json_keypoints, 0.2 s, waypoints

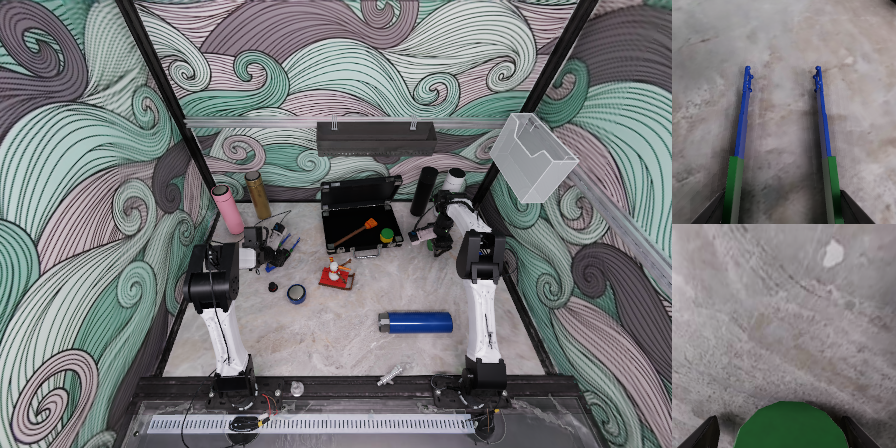R 484 -321 16, -5 1 -100, 100 8 -5, 71. L 468 267 15, 61 -34 -72, -48 -88 0, 60. Camera -131 56 876, 65 0 -76, 0 -100 -1
{"right": {"points": [490.4, -321.5, 135.8, 438.9, -324.5, 18.3, 529.5, -317.0, 13.6]}, "left": {"points": [394.9, 307.8, 100.5, 448.8, 232.0, 14.7, 487.7, 302.4, 14.6]}}

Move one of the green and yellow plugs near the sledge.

{"right": {"points": [489.3, -318.1, 146.9, 444.0, -322.6, 26.8, 534.9, -314.3, 26.9]}, "left": {"points": [394.9, 307.9, 100.3, 449.4, 233.2, 14.5, 487.0, 301.4, 14.4]}}
